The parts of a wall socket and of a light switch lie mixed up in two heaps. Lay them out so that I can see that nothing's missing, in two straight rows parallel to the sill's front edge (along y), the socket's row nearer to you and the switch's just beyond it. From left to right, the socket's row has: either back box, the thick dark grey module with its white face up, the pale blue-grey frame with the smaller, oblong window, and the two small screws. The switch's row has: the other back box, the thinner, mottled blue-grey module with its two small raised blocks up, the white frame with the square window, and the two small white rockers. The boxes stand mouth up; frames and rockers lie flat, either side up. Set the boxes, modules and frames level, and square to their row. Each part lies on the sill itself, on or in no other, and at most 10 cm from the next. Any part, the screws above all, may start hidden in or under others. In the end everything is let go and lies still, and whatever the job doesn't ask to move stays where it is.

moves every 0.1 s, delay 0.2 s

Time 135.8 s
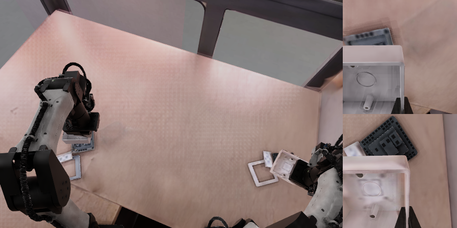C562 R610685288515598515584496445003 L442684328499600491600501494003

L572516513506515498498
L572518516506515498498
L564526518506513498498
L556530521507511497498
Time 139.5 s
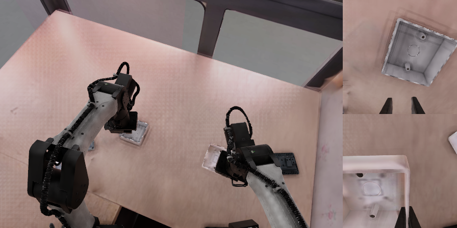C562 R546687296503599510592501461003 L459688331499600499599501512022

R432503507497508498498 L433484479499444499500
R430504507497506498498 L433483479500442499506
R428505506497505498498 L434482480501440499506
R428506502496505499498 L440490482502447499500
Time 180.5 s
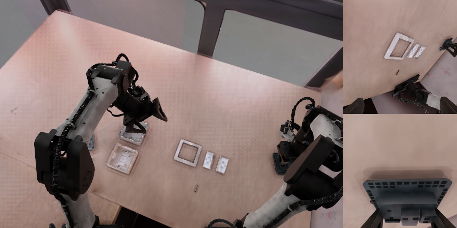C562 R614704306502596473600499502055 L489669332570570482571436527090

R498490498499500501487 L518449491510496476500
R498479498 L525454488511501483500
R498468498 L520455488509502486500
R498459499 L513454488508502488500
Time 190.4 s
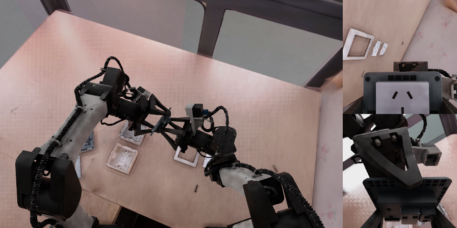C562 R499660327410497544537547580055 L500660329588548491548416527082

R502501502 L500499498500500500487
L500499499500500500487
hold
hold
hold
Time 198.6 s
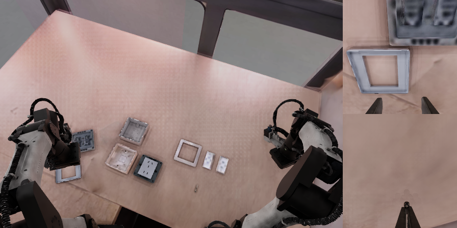C562 R606701304508598479593500536002 L421695306499600496598502521045

R494474492 L501498502
R494477492 L501498501
R495478493 L501498501
R495478494 L501498501
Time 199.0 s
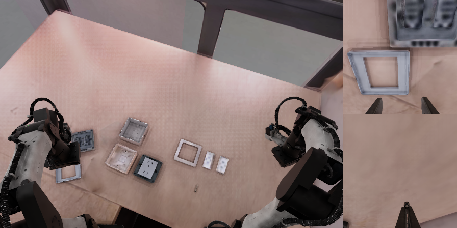C562 R605699303507597478593502536002 L421695306499600497598501521045

R496478495 L500498501
R496480496 L500498501
R497487497 L500498501
R497496496 L500498500
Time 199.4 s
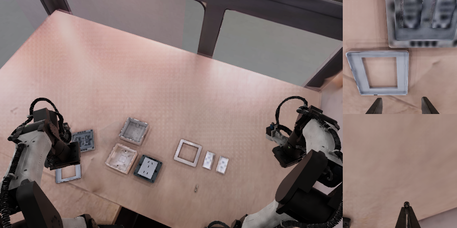C562 R605695303507598480593500536002 L421695306500600497598501521045

R498501497 L500498500
R499502499 L500498500
hold
R500502500
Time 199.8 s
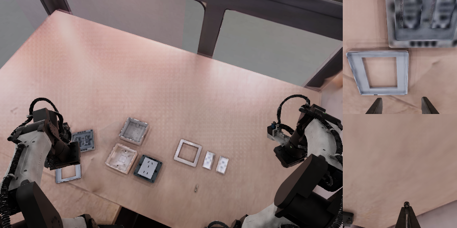C562 R604693302507598479593501536002 L421695306500600497598501521045

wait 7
R487503497501508500499 L499510504502500501500
R474504493502515499499 L497520509505500501500
R451505485502522500499 L498527506504500501500
R435503483502525500499 L499530504
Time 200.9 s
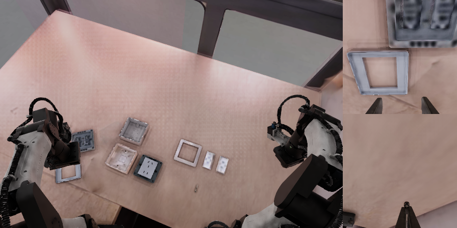C562 R602694300505597478595502530002 L421696306500600499598501521045

R427502482503527499499 L499527503501500500500
R426503480502530500499 L499526503
R425505478501532500499 L499524502
R426505477501533501499 L500524500498500499500
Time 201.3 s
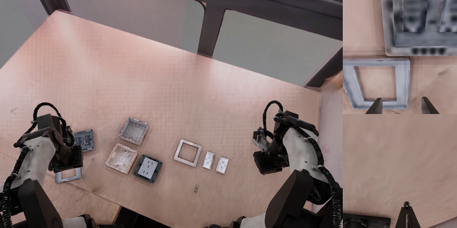C562 R580695294501598478599501511002 L421702306499600501598501521045

R425506477500533501499 L501522498497500498500
R426505477500534501499 L501520497496500498500
R431508482501533500499 L501517496497500498500
R436511486502533500499 L501514496497500498500
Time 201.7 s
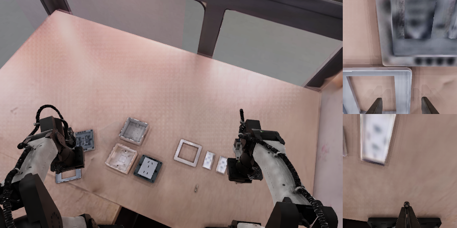C562 R555696287496598479599501487002 L421706306499600501598501521045

R455519493503525500499 L501512497497500498500
R471526498504517500499 L501511497497500499500
R487527501503510500499 L501511497497500499500
R494525503502504500499 L501511497497500499500
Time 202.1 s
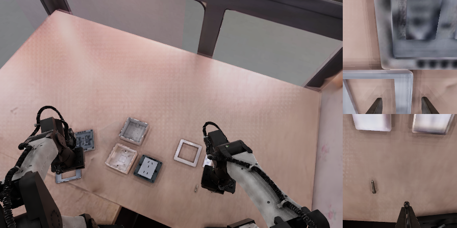C562 R539700282493598480594500467002 L421707306499600501598501521045

R497520501501501500499 L502510497497501499500
R499517498499500500499 L501508497
R500512498 L501507497
R499509499 L501507497
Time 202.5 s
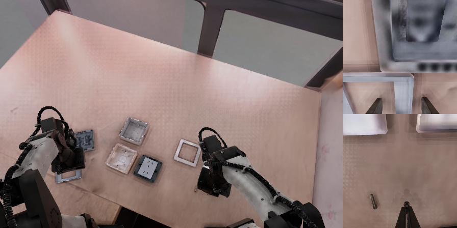C562 R539706282493598482593500463002 L421708306500600500598500522045

R499507499 L501507497
R500506499 L501507497
R500506498 L501507497
R500506498 L501507497
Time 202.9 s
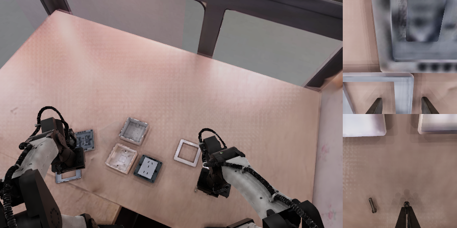C562 R538706282492598482593500463002 L421708306500600500598500522045

R500505498 L501507497
R500503499 L501507497
L501507497
L501507497
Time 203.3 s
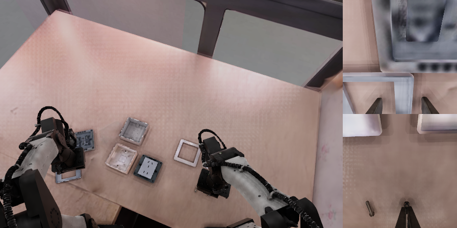C562 R539708281493598481593500463002 L421708306500600500598500522045

L501507497
L501507497
L501507497
R500500499500500499517 L501504497498501499462
R500499500500500499517 L502501497498501499462
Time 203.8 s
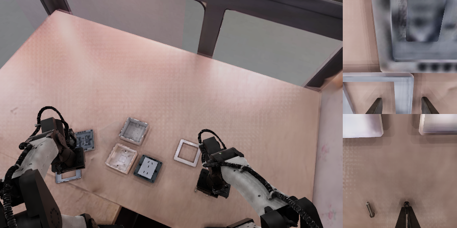C562 R538708281493598481593500463002 L421708306500600500598500522045

R502492499499500499512 L501501496498500499482
R504485499498500498500 L501501497498500500492
R506471502 L502496496497501499492
R507457507 L502491494497501499492
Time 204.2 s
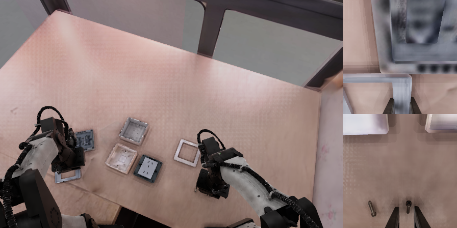C562 R538708281492598480593500464017 L421708307500600500598500522017

R521450521501507499500 L502479494497500499490
R536449528501514500500 L502468494497500499490
R553458532500522499500 L501459498
R559466533498524499500 L500455500
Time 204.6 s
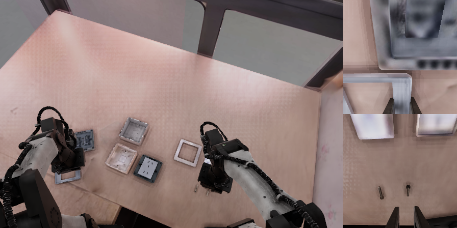C562 R542697288490598482589501455017 L421706305501600497598499522017

R561474532496525499500 L501461498
R562477533496525499500 L502469495499501500490
R561476534498525499500 L503478494
R561475535498526499500 L502483495
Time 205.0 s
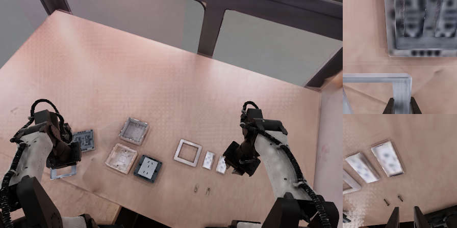C562 R561689301483598486570502428017 L421698307501600499598500522017

R556477532498525499500 L501484497
R552478529497525499500 L501484499
R538482518497520500500 L500484500
R528485512497515500500 L500484500
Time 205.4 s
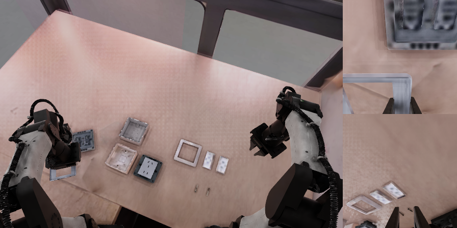C562 R582683315482598493546502411017 L421697306501600496598499522017

R515489501497509500500 L500487500
R507491498497506500500 L501492498
R504493496497504500500 L501498498
R504493496498503500500
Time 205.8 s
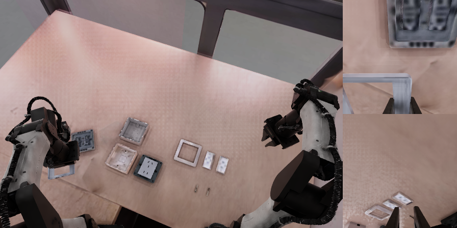C562 R587682318481598493539501408017 L421693306501600499598500522017

R505493497
R505493498
R504494498
R503497498
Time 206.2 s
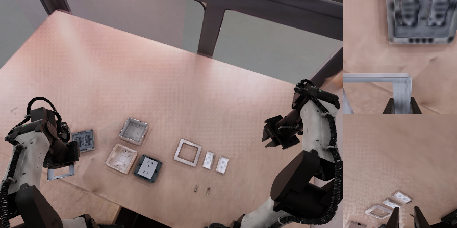C562 R587680317481598493537501407017 L421693306501600498598500521017

R501499498
hold
hold
hold
